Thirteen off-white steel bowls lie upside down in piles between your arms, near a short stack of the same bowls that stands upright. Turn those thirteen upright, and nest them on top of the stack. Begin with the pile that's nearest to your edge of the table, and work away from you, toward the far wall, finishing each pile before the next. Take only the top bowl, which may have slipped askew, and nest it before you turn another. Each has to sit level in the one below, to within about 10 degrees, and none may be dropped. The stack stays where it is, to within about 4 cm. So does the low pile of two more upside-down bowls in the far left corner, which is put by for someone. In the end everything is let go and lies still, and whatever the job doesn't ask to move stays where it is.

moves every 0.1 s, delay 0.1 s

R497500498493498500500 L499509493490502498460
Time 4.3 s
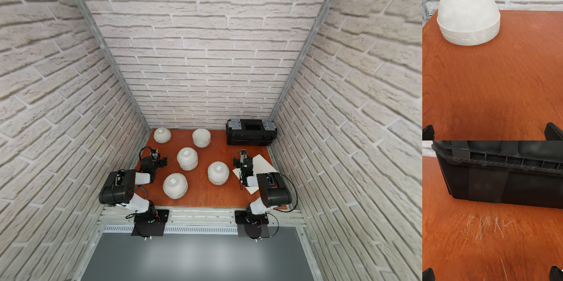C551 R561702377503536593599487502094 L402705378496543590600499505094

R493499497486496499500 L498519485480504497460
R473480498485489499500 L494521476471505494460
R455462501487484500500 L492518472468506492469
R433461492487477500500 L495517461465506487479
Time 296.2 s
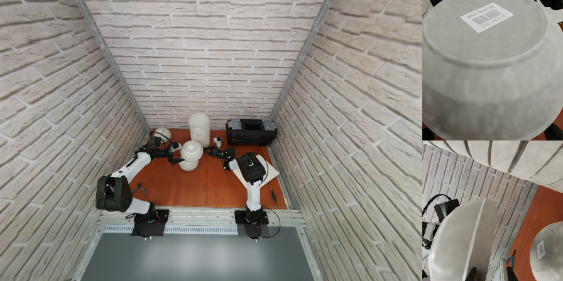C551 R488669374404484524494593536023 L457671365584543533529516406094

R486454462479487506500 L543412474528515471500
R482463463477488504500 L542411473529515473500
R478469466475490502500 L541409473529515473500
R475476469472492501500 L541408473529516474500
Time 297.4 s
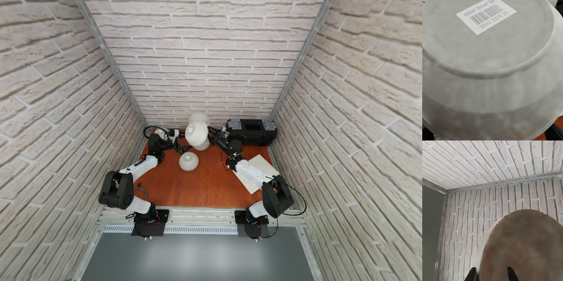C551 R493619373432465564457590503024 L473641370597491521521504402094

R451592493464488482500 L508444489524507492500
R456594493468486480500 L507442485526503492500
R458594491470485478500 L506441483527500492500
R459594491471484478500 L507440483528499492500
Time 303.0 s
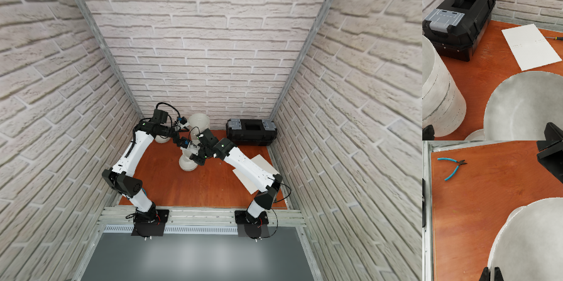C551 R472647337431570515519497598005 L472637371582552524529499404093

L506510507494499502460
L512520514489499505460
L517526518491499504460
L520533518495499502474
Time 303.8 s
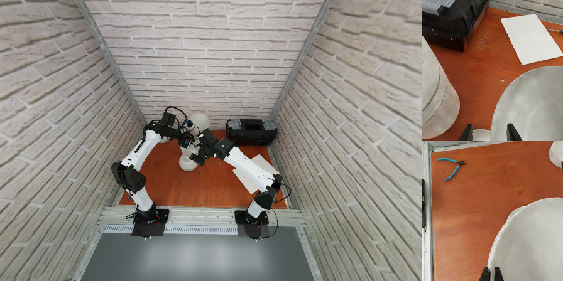C551 R472647337431570515519497598005 L477650375579558518529491405028

L507503501
R499500501 L505500502
R498499502 L504500501
R498499502 L504500501
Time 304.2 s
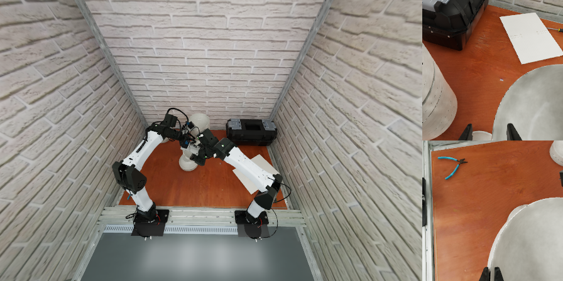C551 R473647337431571515519498598005 L478651375580558518529491405028

R498499501 L504500501
R499499501 L504500501
R499500501 L504500500
L503501500
hold
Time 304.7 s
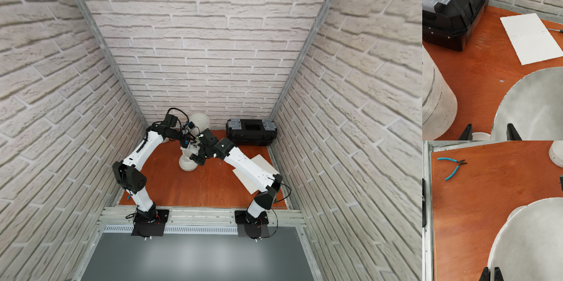C551 R472647337431570515519498598005 L479651375580558519529491405028

hold
hold
hold
L500501500500500500472
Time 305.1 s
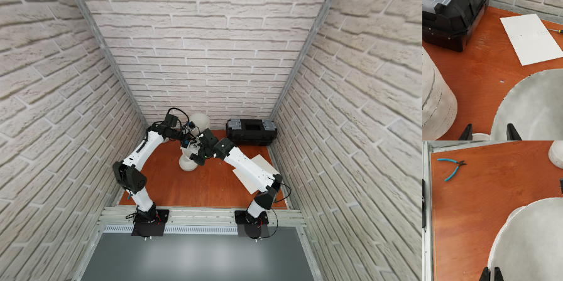C551 R472647337431570515519497598005 L479651375580557519529491405028

L500501500500500500472
L498502501500499501489
L498502502500499501494
L498502502500499501494
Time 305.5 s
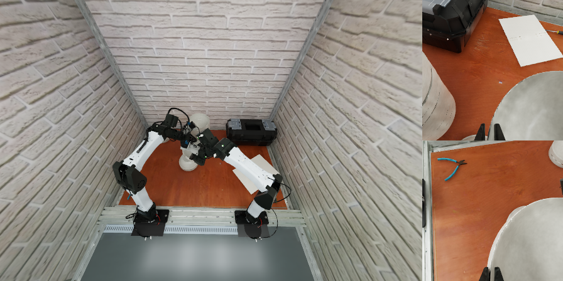C551 R472647337431571515519498598005 L480651375580557518528490405007

L498502502500499501494
L498502501
L499501501
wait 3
R502498498499500499520
R505497496498500498520
R511489493496500497515 L500497500
R517483490495499495500 L504493497500502496495
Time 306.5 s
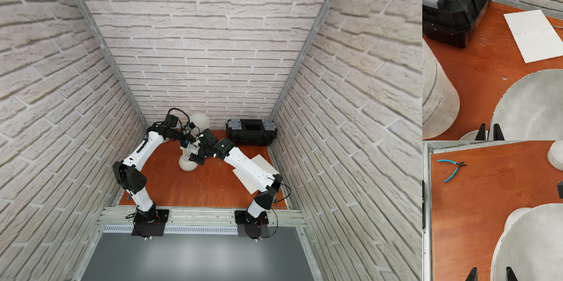C551 R472645337429569516519496598023 L478652376577560521531493405006

R520471490495499497500 L504491497499501496495
R520467491494500499500 L504490499499500495495
R518467510494505510500 L493474505501488495495
R514468527493509521500 L483457512503476494495
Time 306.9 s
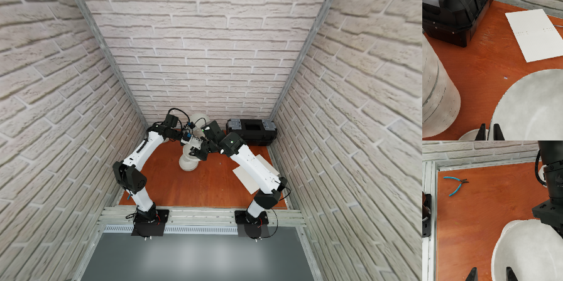C551 R475626337422560520519492598023 L478653377576561522534491406006

R518473550494511529500 L471442516508462493495
R520467563497512536500 L462431518512453491495
R528468566502509537500 L458434517514448491495
R533471563505507535500 L459441518513446491495
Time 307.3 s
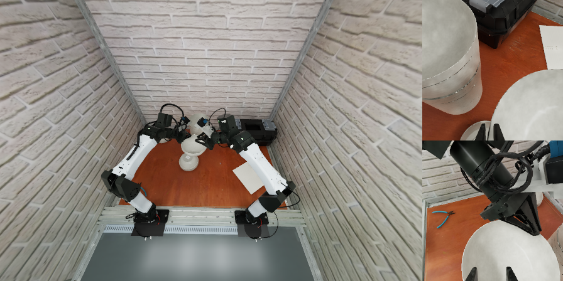C551 R485619357412534533536501593023 L467638380560557556569498428006

R541478553508503530500 L465451519512448491495
R547481544510501527500 L471456518511450492495
R553490532512500522500 L481456532510460493495
R556497523513499518500 L490449546510469493495
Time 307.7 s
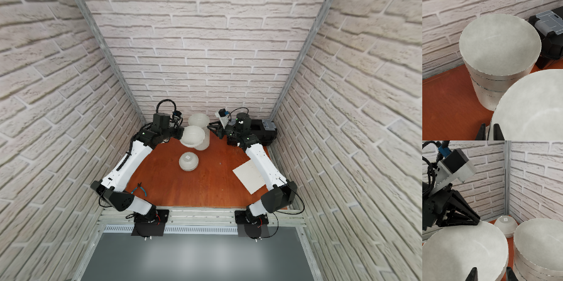C551 R501616376410505543543503590023 L459630384529552580594502465006

R555510514513499513500 L500456560510482493495
R553519511512500509500 L508476563506493495495
R539535512504501506500 L509493552503498496495
R526546516496502503500 L505495544503499496495
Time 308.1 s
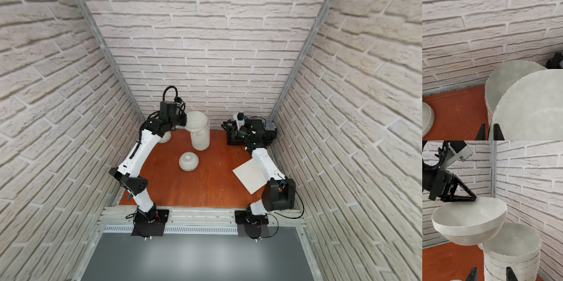C551 R521621380411489545546494589023 L461621404518545587598501479006

R512539516492501502500 L504492524504500496495
R504531514490500502500 L504485510505501496495
R503520511490501502500 L504482502505502496495
R502517510490501502500 L504481501506502496495
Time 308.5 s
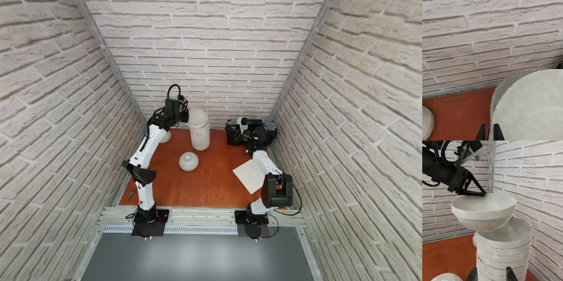C551 R523626381411487544545491589023 L460623409516547587598501481006

R502519511489502502500 L504482502506502496495
R503520511488502501500 L505483503505502496495
R503520511488502501500 L505483503505502496495
R502516510490502501500 L504486503505502496495
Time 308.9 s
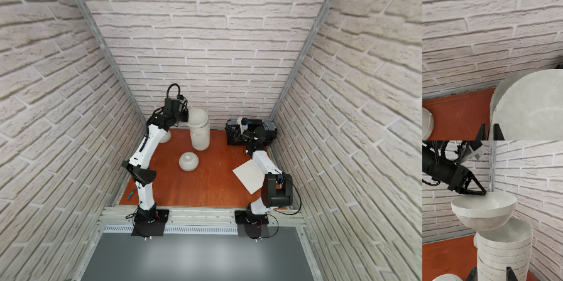C551 R522628382411488544545495589023 L461620409518544588598500480006

R502511507493502501500 L503496502502501498495
R501505504497502500500 L501502502
R501501502 L500502501
L499502501
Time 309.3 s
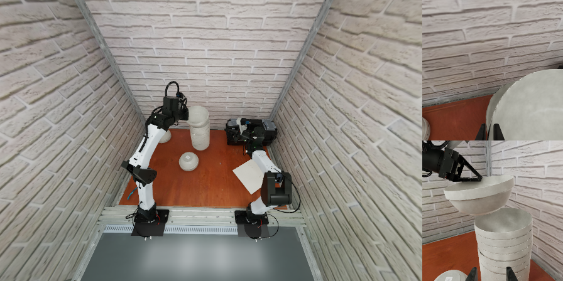C551 R523632384412491546546502589023 L462618410520541589598498479006

R500497500 L499502501
R500497499 L499502501
R500497499 L499502501
R500497499 L500502501
R500497499 L500502501
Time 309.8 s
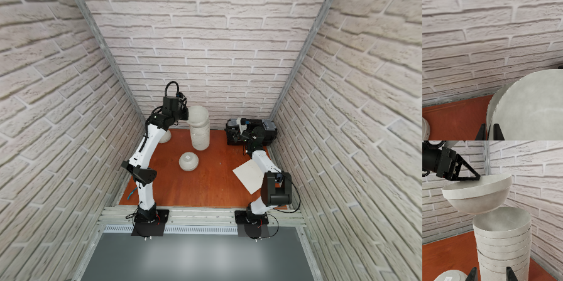C551 R523632384412491546546502589023 L461618410520541589598498479006

R500497499 L500502500
R500497499 L500502501
R500497499 L500502501
R500497499
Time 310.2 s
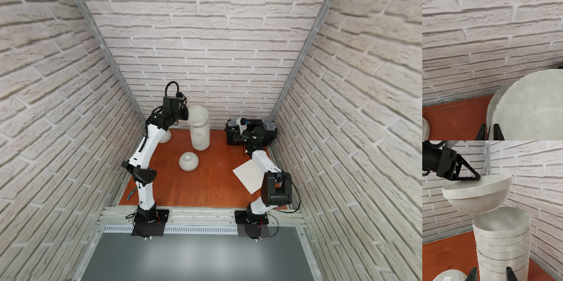C551 R523632384412491546547501589023 L462619410520542589598498479006

R500497499
R500497499
R500497499
R500497499
R500497499
R500497499
R500497499
R500497499 L498506509499496499495
R500497499 L497512519499492497495
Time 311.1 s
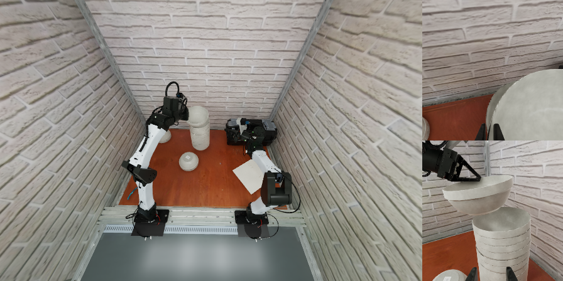C551 R523632384412491546547501589023 L462619410520542589598498479006

R500497499 L498517526499491496495
R500498499 L498519528500491496495
R500498499 L498517521500492497495
R499498499 L498514515500494498495
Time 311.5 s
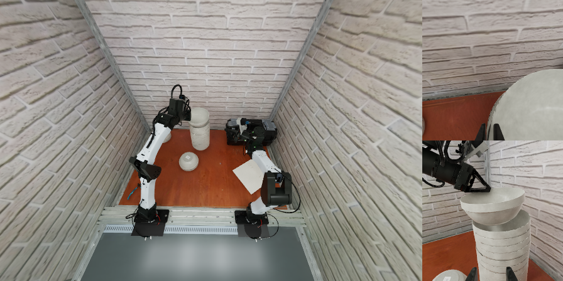C551 R523632384412491546547501588023 L462630419514547587599496487006

R499498499 L499512510500495499495
R499498499 L500516509499497500495
L501516507
L501514504500500500495
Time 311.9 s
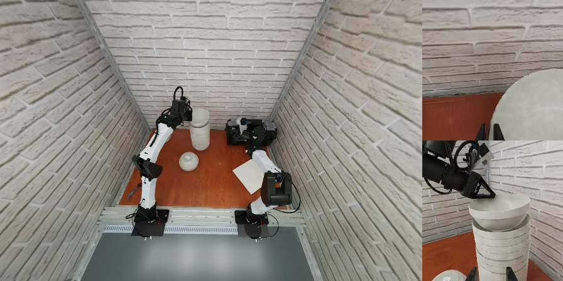C551 R523632384412491546547501588023 L462634421512547587599495490006

L501513502499500501495
L501511499499501501495
L499499496
L499499495
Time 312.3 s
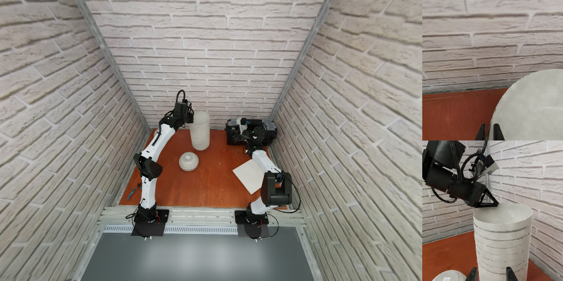C551 R523631384412490546547501588023 L463639423512549587599495489006

L499499495
L498499495
L498499495
L498499495
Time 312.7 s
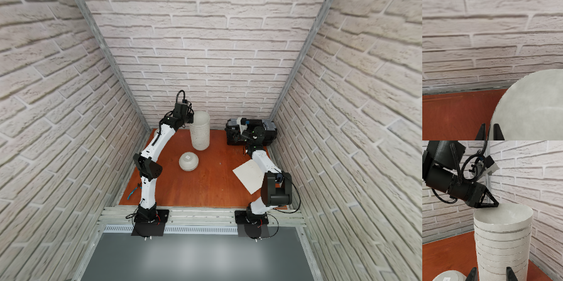C551 R523631384412490546547500588023 L463639423512548587599494489006

L499499495
L499499495
L498499496
L499499496
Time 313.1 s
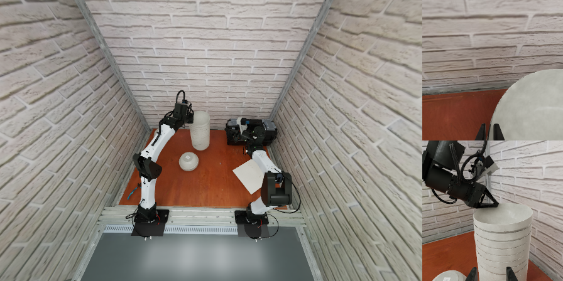C551 R523631384412490546547500588023 L463639423512548587599494489006

L499499496
L499499497
L499499497
L499499498
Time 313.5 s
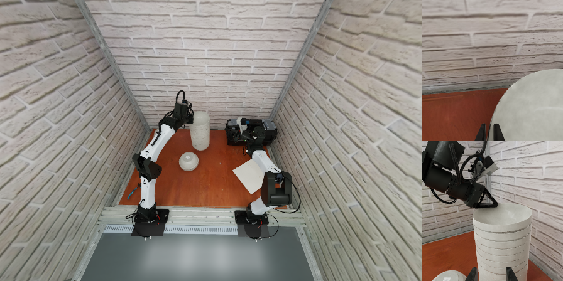C551 R523631384412490546547500588023 L463639422512549586599495489006

L500499499
hold
L500498499
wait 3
L500498500
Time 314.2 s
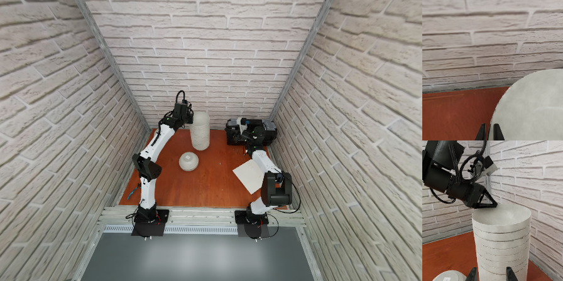C551 R523631384412490546547501588023 L463639422512549586599495489006

L500498500
hold
L500498500
L500498500
L498496492499499500540
L495494484497499501540
L493486467496501503540
L492481455495502505540
R502501502498501501500 L483487444490511513540
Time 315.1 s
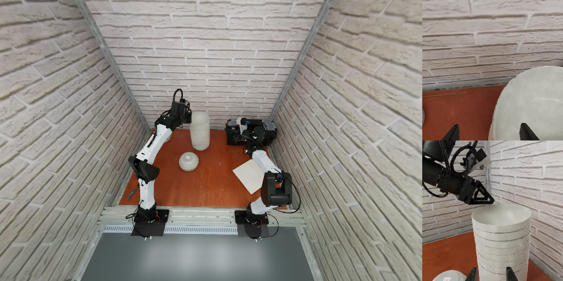C551 R523631384412490546547501588023 L459632414512550586599496488069

R503501505496502502500 L476495439487519521524
R492516510484506506500 L470533453481530530507
R480531516472510511500 L467567467476538536500
R467554517460513513500 L468596480473543535500
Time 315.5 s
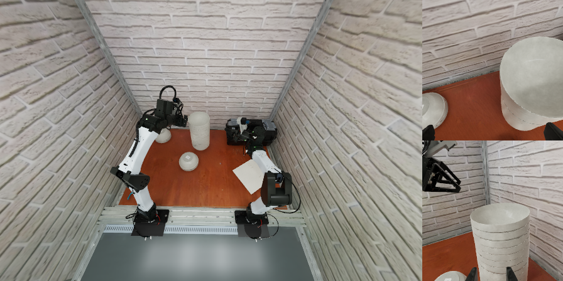C551 R522632386414491550549509587023 L450626396517559579593516468093

R457576514451514513500 L475607483471547531500
R458591509448516510500 L482604477474550522500
R462599506448518506500 L486593473478552514500
R466605500451519502500 L489591469481552505500
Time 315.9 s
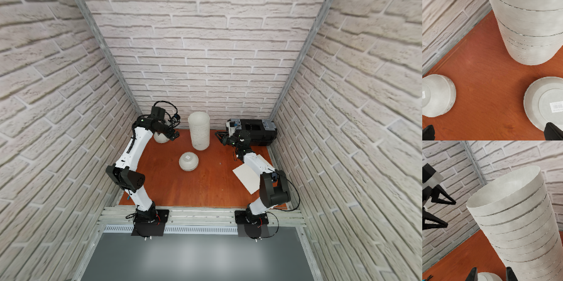C551 R505650385418506557552549570023 L438656390525583551565524428093

R469607495454520499500 L492586466484552498500
R472604488460519496500 L497584464488547490500
R474599485465518494500 L501583464490543485500
R479585486473514494500 L508575470491532485500
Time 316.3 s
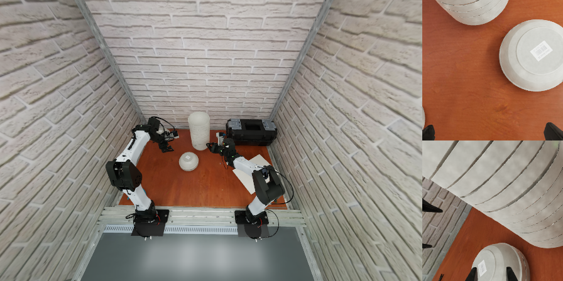C551 R492677380426532560560570538023 L432680378542588523529511405093

R482573489480511494500 L513564478493522485500
R488557494487508495500 L517550485493513488500
R490546498491505496500 L517541486492507491500
R495531500495503497500 L515529491492504493500
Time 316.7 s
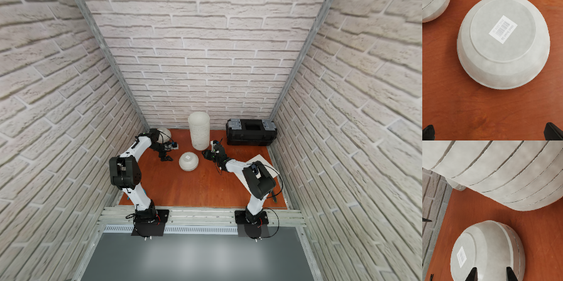C551 R485694377432545558566572522023 L434693373552585512514506401093

R497519501498502499500 L511523492492502495500
R498510502 L510519493492501495500
R498508501 L510519492491501495500
R498508501 L509519491491501495500
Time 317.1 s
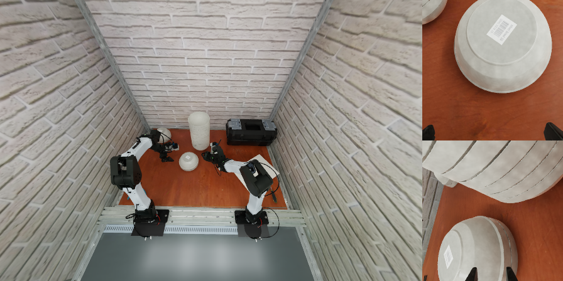C551 R485697377433547557567572520023 L434694373552584513513507401093

R498508501 L509520490491501495500
R498508500 L507517491492501496500
R499507499 L505510494494500497500
R500505499 L503502498
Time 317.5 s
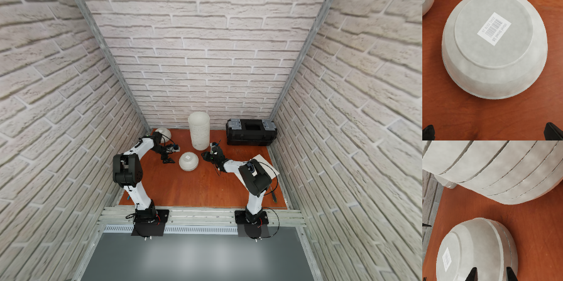C551 R485698378433547558567572520023 L436699371556583507512500401093

R501503499
R502504498
R502505498
R501504498
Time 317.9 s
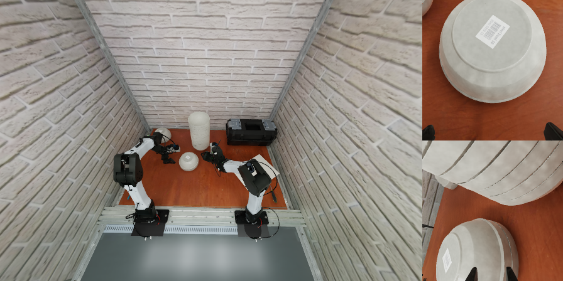C551 R485698378433546558567572520023 L437699371557582507512500401093

R501502499
hold
hold
hold
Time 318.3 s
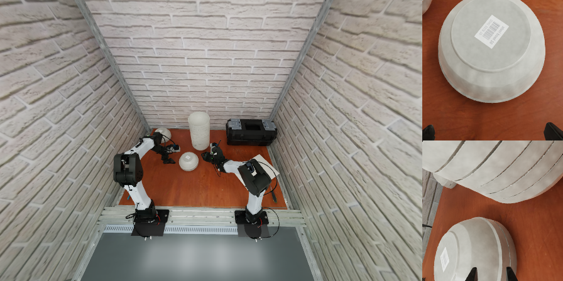C551 R485698378433547558567572520023 L437699371557582506512499401093

hold
hold
R498510498502501501500 L502515508504499501500
R496520497504502503500 L505531515507498501500
R490536497503502502500 L510543511505498501500
